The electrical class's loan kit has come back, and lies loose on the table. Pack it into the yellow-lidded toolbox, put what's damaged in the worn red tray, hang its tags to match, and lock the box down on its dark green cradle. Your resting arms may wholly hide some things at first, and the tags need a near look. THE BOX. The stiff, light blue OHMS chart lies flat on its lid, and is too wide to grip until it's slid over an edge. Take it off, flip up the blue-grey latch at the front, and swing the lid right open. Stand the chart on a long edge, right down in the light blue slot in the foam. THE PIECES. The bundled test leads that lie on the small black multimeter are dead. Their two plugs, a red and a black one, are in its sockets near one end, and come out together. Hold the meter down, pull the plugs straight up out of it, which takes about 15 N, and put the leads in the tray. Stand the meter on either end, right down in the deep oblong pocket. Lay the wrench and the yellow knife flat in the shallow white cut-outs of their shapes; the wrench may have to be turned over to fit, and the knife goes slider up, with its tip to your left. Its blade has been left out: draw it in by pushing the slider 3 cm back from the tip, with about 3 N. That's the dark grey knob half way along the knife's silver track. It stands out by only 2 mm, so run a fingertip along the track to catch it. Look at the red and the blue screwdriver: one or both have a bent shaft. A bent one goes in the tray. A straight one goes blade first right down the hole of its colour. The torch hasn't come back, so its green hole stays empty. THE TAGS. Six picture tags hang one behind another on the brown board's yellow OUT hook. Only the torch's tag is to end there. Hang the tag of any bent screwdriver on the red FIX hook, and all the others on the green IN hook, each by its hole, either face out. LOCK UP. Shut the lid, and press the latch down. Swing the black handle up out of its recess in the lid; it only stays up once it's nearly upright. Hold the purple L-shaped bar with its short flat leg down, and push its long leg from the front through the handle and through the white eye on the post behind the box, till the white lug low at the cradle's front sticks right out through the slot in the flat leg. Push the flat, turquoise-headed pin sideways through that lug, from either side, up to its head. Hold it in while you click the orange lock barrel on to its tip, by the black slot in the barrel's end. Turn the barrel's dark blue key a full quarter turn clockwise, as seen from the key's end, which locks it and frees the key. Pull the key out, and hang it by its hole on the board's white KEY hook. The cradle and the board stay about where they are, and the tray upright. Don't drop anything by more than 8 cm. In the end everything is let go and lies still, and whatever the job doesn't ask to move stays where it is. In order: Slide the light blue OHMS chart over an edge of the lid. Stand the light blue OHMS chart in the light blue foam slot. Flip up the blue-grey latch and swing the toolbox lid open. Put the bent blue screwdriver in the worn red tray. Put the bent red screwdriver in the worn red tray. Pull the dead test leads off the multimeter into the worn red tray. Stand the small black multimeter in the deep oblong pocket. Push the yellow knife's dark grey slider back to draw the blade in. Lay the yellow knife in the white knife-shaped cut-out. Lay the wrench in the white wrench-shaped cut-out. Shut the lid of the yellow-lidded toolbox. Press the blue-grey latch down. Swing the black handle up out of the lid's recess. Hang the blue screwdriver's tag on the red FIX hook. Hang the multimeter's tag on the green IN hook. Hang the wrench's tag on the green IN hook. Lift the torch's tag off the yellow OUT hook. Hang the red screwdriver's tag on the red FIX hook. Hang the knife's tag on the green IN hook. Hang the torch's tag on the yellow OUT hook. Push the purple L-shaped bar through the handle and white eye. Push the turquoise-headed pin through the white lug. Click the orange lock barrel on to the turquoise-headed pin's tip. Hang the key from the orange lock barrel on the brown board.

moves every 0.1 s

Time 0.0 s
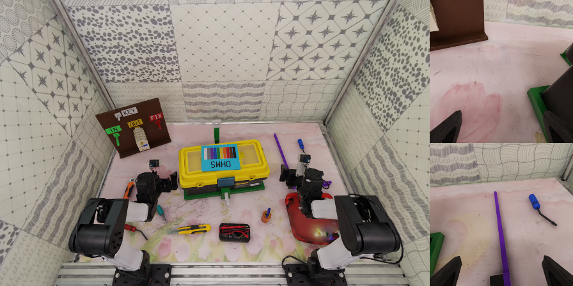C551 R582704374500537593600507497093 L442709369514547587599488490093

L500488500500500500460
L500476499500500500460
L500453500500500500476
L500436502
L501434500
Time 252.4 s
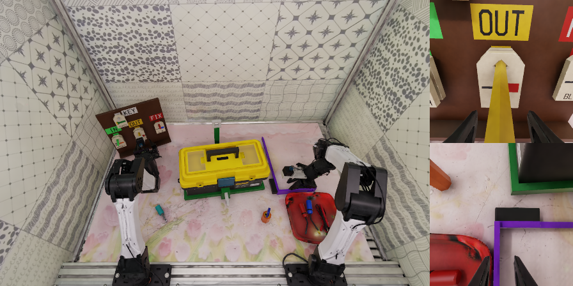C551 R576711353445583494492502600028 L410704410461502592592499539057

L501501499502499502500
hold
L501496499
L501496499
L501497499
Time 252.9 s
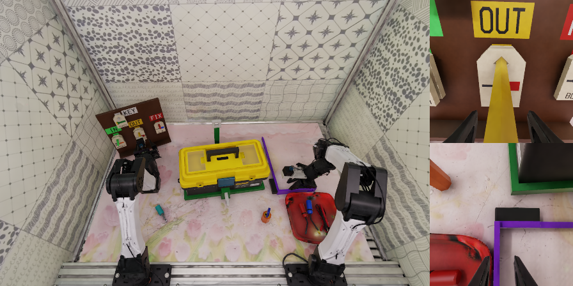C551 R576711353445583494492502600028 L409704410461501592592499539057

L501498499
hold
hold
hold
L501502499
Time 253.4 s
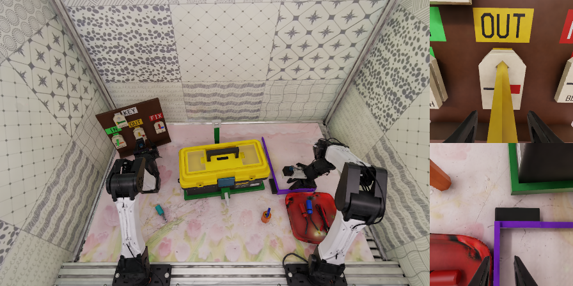C551 R576711353445583494492502600028 L409704410460500592592500540057

L501502499
L500502499
L500502499
L500502499
L501502499
L500502499
L500502499
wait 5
L499499503
L498498505
L498497506
L497496508499501501500
L497494511
L496494511
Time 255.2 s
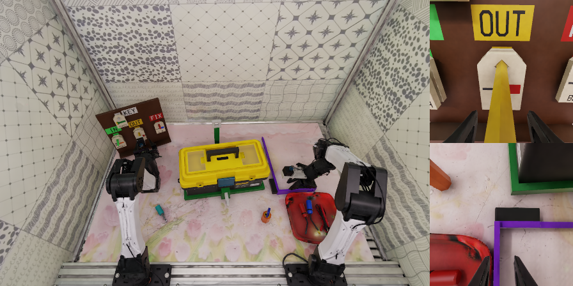C551 R576711353445583494492502600028 L409703411460500592592501540057

L496493511
L495494511
L496494510
L497495508
L498496506
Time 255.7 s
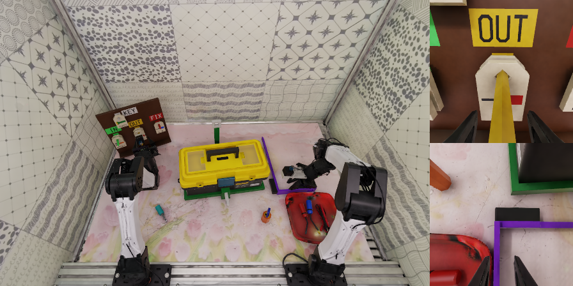C551 R576711353445583494492502600028 L408703413460501592592501540057

L499496505
L499496505
L499495505
L498495505
L499497503
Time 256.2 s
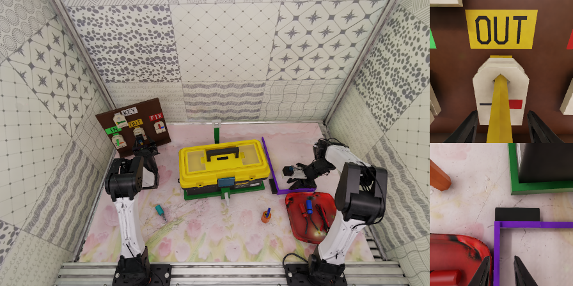C551 R576711353445583494492502600028 L407702414460501592592501540057

L500498501
hold
hold
L500499500500500500460
L500499500501500500460
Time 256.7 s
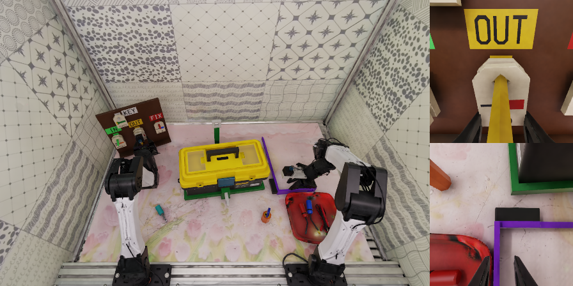C551 R576711353445583494492502600028 L407702414461501592592502539045

L500498500501500500460
L500498500501500500460
L500498500501500500460
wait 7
L504499491500500499490
L509500482498500499490
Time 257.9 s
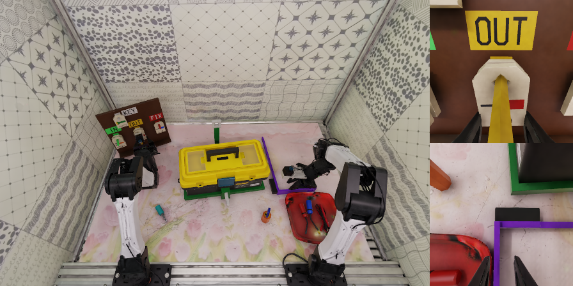C551 R576711353445583494492502600028 L408702414461500592592502539046

L514501469496500498490
L515499460495499498490
L517499457494499497490
L517499457495498497490
L517499457495498496490
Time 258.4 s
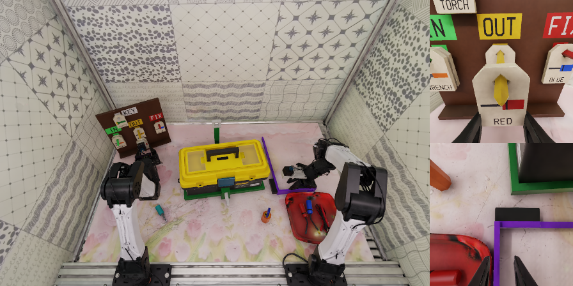C551 R576711353445583494492502600028 L414702399462507592593503537046

L517499457495498496490
L519493468497499496490
L519486480498501497490
L520482503501503498490
L520484517502504499490
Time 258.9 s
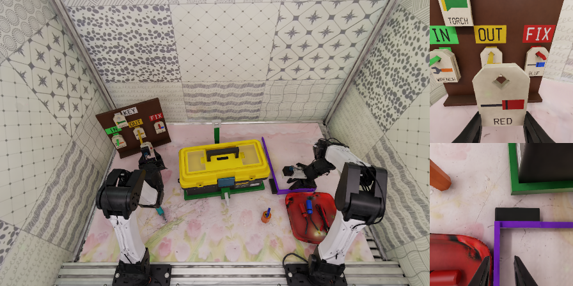C551 R576711353445583494492502600028 L422697392466508594594502534046

L518491522502504500490
L520503527502506500490
L522519529500507501490
L525526531500508502490
L523519530501508502490
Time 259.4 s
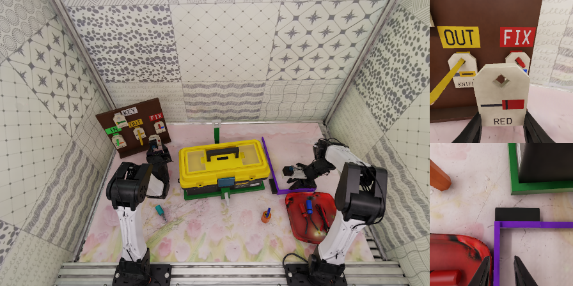C551 R576711353445583494492502600028 L429699404473505596596501527046

L519509527503506502490
L514504523504504501490
L512505519503503501490
L510506511501503501490
L505506508500501501490
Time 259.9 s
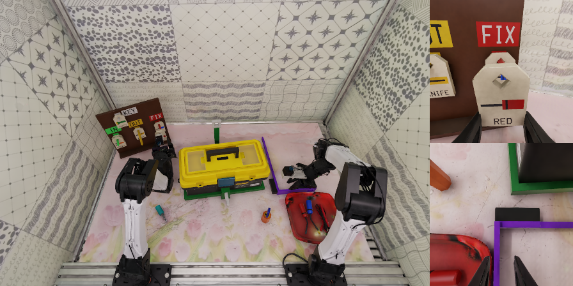C551 R576711353445583494492502600028 L433701412477500597597501523046

L502504508499499501490
L500503509
L499505509498497501490
L497509508497497501490
L496513508496496501490
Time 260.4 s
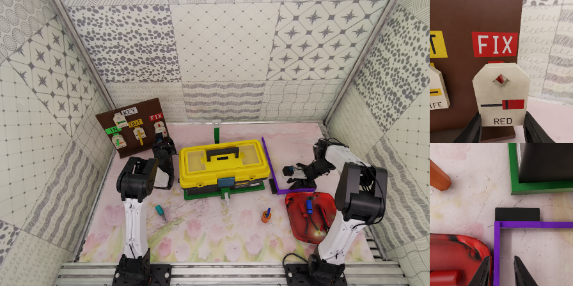C551 R576711353445583494492502600028 L433698416476496597597500524046

L496514506495496501490
L497513503495497500490
L498512501495498500490
L498512500496498500490
L499511500496498500490
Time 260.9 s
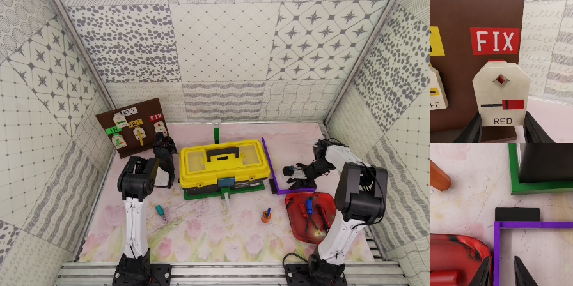C551 R576711353445583494492502600028 L433699417475498597597500525046

L499510500497498500490
L499509500497499500490
L499507500
L500504500
hold
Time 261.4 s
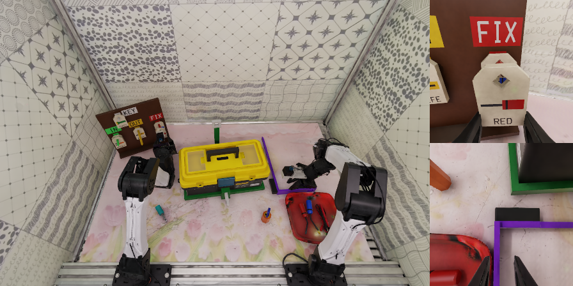C551 R576711353445583494492502600028 L432702417474500596596502526046

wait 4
L501501501
L502502503
L502502503
L502500502
hold
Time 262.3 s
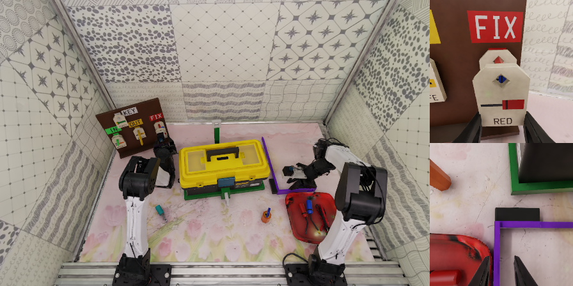C551 R576711353445583494492502600028 L433703418474501596596502526046

L501498500
L501498500
L501499500
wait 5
L499498502
L499497505
L499497504
L498500502
L498504500
L498504500
L498504500
L498504500
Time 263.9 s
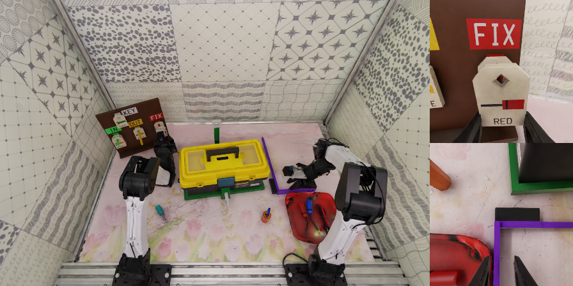C551 R576711353445583494492502600028 L433701419474499596596501526046

L499504500
L499503500
L500502500
hold
L499501503
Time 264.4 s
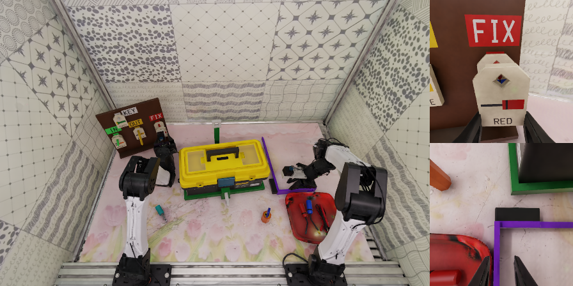C551 R576711353445583494492502600028 L433702419474500596596502526046

L497501505
L498500505
L499500504
L499501502
hold
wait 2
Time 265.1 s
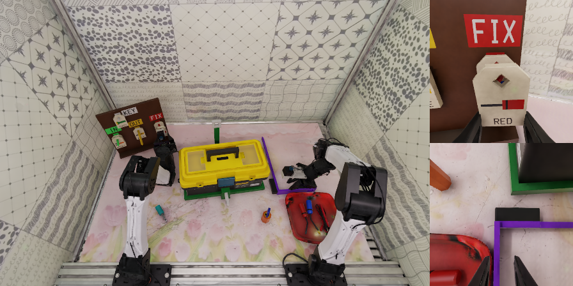C551 R576711353445583494492502600028 L432702420473500596596501527045

hold
hold
hold
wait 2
L500500503
L499500506
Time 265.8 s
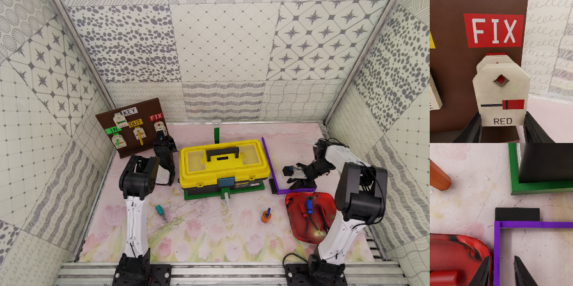C551 R576711353445583494492502600028 L432702420474500596596501526045

L498500507500500501490
L498500508
L498500508
L498500508
L499500505
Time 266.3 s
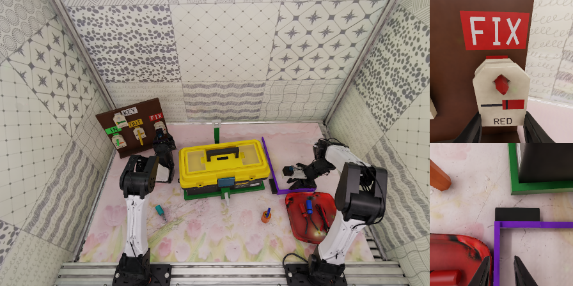C551 R576711353445583494492502600028 L431702424473500596596501527045

L500501503
hold
hold
hold
hold
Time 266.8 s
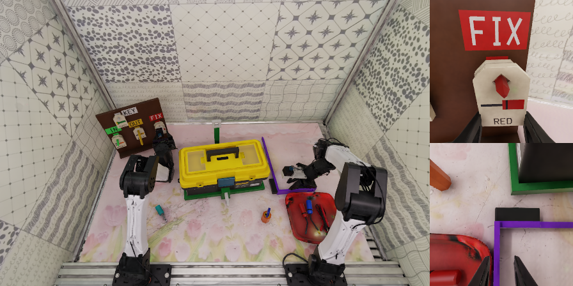C551 R576711353445583494492502600028 L430702424473500596596501527045

L501500500499501501514
L501501500499501501513
L501501500499501501512
hold
L498498499
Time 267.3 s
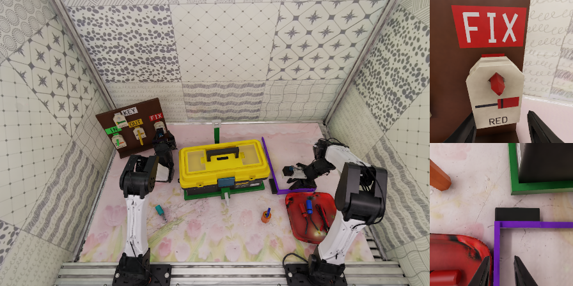C551 R576711353445583494492502600028 L431703424475501597597502525057

L498498499
L502498487
L505498475
L508481463501500506500
L510452460504501512500
